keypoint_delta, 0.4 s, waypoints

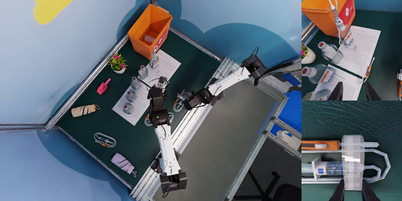R 268 923 170, -18 98 11, 54 0 84, 22. L 42 712 210, 6 61 79, 97 15 -19, 36. Camera 941, 0 98 18, 100 0 0

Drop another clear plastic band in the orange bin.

R499470499505501505499499499 L501499500503503498495502499
